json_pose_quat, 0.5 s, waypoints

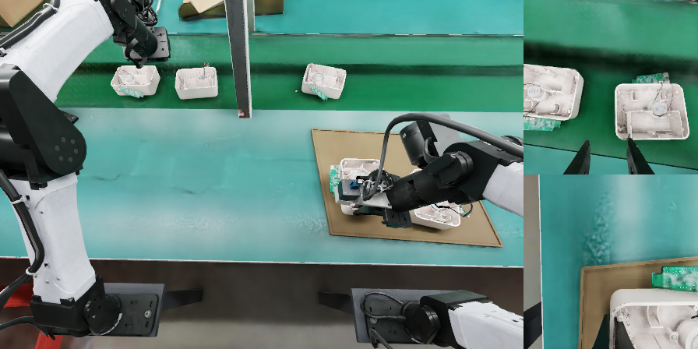R 204 -207 69, 0 43 -90, 100 -1 0, 3. L 596 280 135, 57 9 -82, 14 -99 -1, 30. Camera 56 -7 552, 43 2 -90, 2 -100 -1
{"right": {"position": [0.204, -0.207, 0.069], "rotation": [0.155, -0.695, -0.685, -0.154], "gripper": 0.003}, "left": {"position": [0.596, 0.280, 0.135], "rotation": [0.028, -0.951, -0.063, -0.302], "gripper": 0.030}}

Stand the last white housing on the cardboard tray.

{"right": {"position": [0.197, -0.212, 0.051], "rotation": [0.162, -0.688, -0.690, -0.156], "gripper": 0.000}, "left": {"rotation": [0.027, -0.951, -0.063, -0.302]}}
